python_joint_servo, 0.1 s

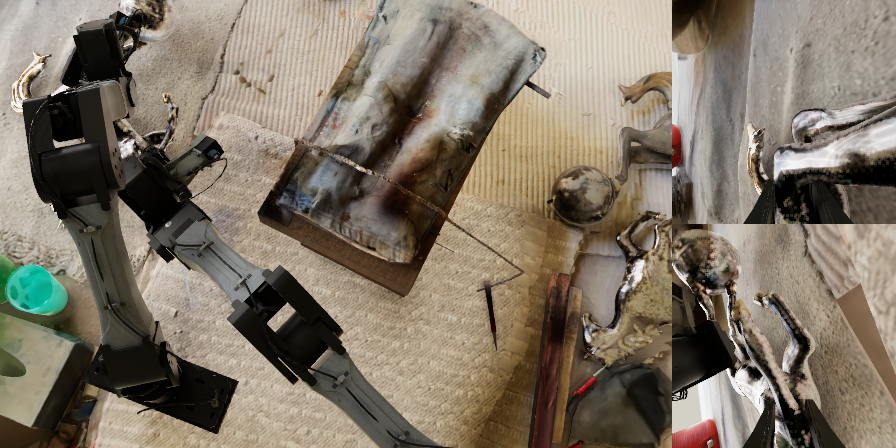R joints 67 169 135 -5 22 92, 331 396 81, 63 53 -57, -27 -55 -79, 24. L joints 32 143 84 11 -26 41, 436 582 70, 28 70 -66, 14 -71 -69, 27. Camera 24 -43 1229, 25 9 -96, 35 -94 0
right.servo_j([1.169, 2.941, 2.351, -0.079, 0.376, 1.604])
right.gripper.move(0.024)
left.servo_j([0.563, 2.495, 1.471, 0.200, -0.454, 0.722])
left.gripper.move(0.027)

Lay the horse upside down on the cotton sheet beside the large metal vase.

right.servo_j([1.138, 2.979, 2.409, -0.097, 0.355, 1.686])
right.gripper.move(0.000)
left.servo_j([0.526, 2.540, 1.541, 0.212, -0.503, 0.801])
left.gripper.move(0.000)
